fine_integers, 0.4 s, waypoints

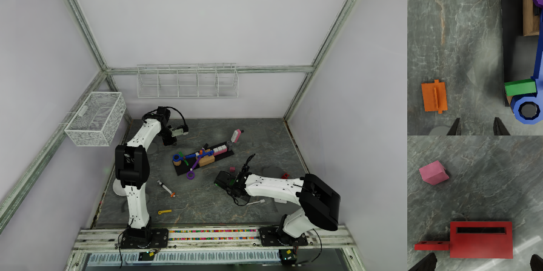R 213 -128 58, 43 -21 -88, -50 -87 -4, 92. L 456 210 126, 24 -24 -94, -93 -32 -16, 33. Camera -114 58 871, 64 -2 -77, -2 -100 1
21266,-12785,5754,28550,-7820,7447,9173,45647,21043,12618,24533,-17981,5271,3254

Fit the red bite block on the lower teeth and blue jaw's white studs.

22391,-12780,4176,28423,-7880,8063,9271,45649,21047,12611,24537,-17974,5254,3174
